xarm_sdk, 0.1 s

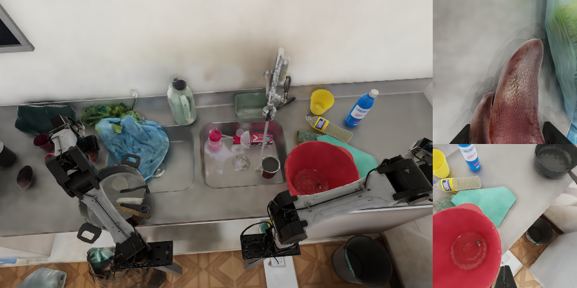R 110 -530 348, 47 -46 -76, -70 -71 0, 0. L 452 501 25, 29 7 -95, 26 -96 1, 67. Camera -129 -40 988, 51 -2 -86, -7 -100 -2
right.set_servo_cartesian([110.2, -530.1, 348.0, -179.7, -40.9, -44.8])
right.set_gripper_position(0)
left.set_servo_cartesian([452.2, 500.5, 25.1, 179.4, -17.3, 15.5])
left.set_gripper_position(606)

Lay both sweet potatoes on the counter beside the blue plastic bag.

right.set_servo_cartesian([110.2, -530.1, 348.0, -179.9, -40.8, -44.7])
left.set_servo_cartesian([450.4, 501.0, 19.7, 179.5, -16.3, 15.8])
left.set_gripper_position(553)
